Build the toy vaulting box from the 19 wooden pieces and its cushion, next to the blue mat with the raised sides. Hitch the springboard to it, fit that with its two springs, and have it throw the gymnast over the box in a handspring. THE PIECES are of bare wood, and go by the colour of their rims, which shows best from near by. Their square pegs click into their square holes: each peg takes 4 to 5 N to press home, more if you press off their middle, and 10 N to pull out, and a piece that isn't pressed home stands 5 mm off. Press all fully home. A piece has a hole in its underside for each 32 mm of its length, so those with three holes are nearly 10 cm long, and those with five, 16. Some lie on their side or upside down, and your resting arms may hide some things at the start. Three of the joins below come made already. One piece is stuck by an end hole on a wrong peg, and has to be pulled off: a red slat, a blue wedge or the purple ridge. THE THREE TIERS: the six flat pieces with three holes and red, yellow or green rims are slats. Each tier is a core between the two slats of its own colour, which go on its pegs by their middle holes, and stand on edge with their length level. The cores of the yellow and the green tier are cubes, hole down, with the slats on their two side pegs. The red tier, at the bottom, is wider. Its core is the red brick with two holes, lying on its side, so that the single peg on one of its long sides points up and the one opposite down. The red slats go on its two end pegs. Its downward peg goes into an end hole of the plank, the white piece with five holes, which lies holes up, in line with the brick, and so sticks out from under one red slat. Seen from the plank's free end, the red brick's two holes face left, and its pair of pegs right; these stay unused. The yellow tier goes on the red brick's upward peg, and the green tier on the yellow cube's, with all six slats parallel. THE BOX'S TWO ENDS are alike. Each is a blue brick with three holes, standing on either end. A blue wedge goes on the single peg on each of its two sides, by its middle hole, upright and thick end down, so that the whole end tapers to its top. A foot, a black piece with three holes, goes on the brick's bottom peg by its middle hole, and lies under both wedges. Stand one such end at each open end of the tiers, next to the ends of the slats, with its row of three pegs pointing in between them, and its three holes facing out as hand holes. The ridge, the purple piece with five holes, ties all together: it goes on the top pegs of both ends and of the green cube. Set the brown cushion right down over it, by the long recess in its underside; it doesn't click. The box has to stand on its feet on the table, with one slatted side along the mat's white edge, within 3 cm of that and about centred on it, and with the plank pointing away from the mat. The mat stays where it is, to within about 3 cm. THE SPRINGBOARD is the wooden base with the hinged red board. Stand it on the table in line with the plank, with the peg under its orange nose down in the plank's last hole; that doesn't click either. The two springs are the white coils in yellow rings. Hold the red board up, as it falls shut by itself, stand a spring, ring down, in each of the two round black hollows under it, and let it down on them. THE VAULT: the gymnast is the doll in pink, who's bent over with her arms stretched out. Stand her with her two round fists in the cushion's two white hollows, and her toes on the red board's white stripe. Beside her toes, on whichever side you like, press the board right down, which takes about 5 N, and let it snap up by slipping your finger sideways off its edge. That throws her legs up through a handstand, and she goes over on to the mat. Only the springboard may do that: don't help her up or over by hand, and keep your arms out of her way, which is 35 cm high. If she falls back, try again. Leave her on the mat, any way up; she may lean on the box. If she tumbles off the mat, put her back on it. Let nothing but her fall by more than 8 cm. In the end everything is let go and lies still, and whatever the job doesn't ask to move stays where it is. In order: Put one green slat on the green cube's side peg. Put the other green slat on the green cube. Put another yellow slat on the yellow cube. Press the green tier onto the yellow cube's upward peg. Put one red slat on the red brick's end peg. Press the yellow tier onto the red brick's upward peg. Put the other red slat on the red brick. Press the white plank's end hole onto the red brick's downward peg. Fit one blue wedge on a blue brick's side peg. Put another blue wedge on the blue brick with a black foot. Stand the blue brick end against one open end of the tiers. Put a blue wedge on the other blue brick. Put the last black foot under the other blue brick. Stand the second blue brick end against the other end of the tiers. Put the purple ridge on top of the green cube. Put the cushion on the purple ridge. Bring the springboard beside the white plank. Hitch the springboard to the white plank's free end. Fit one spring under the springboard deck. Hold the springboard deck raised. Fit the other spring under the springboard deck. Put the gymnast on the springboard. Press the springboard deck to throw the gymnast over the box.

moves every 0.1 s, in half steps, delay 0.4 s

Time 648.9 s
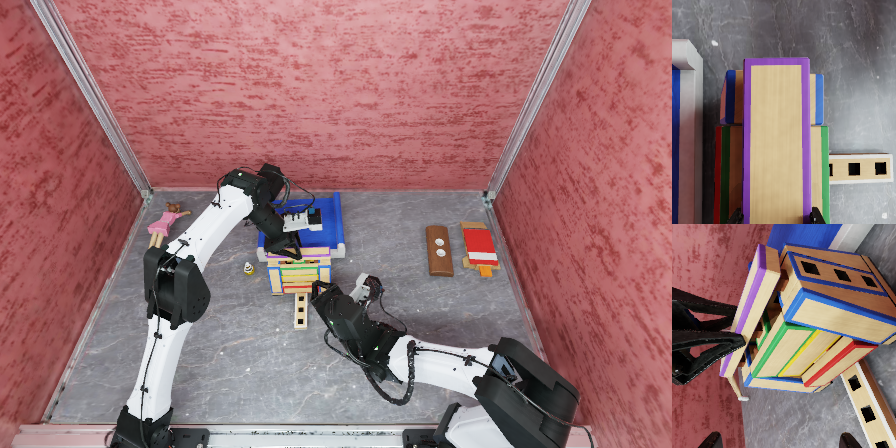C549 R490684360460541582539589476057 L477688389549586487504483402031

L504510498
L504512498
L504512498
L504512498
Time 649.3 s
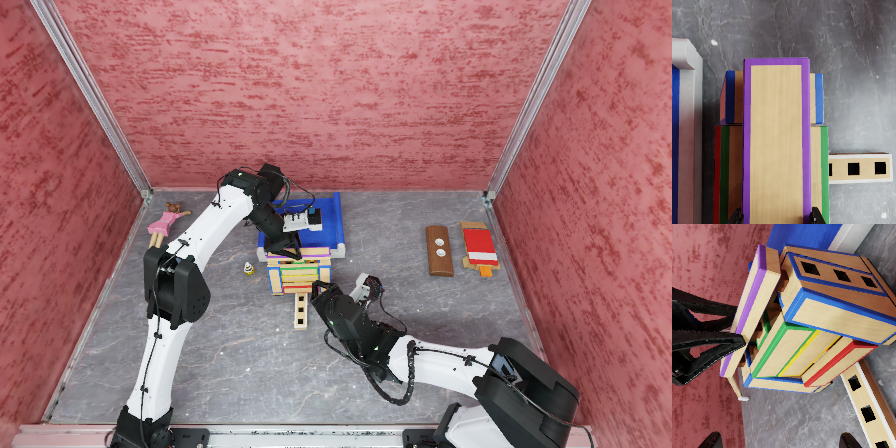C549 R490684360460541582539589476057 L477688389549586487504483402031

L504512498
L504512498
L504512498
L504512498
L504508498
L504506498
L502506498
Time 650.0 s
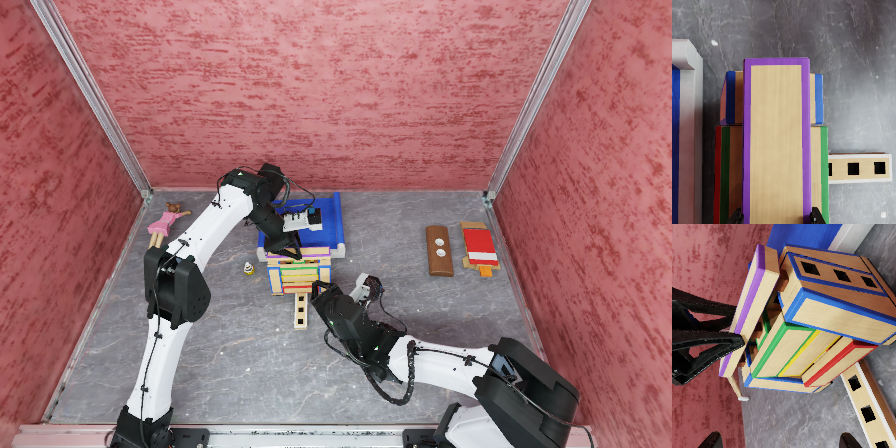C549 R490684360460541582539589476057 L477688389549586487504482402031

L502506498
L504506498
L504506498
L504506498
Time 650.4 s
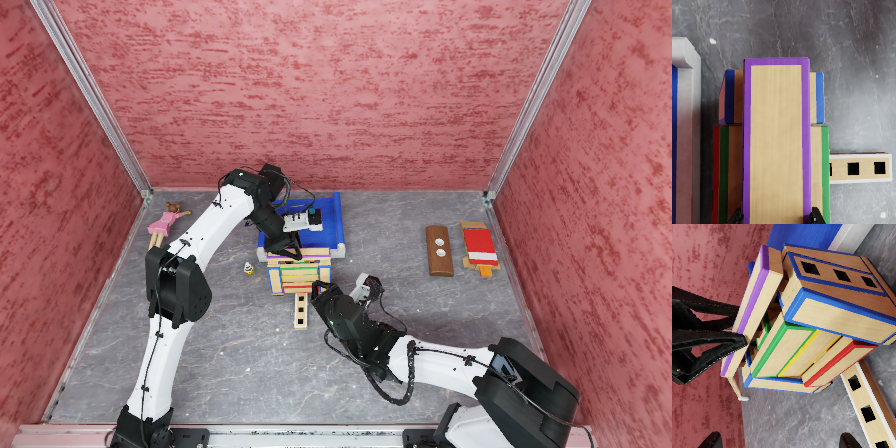C549 R490684360460541582539589476057 L477689389549586486504482402031

L504506498
L502506498
L502506498
L502506498
L504506498
L504506498
L502506498
L502508498
L500512498500500498490
L500514498502500500490
L498518496
L496516496504500504490
L494518497504500504490
L494518495504500506490
L494518495506500505490
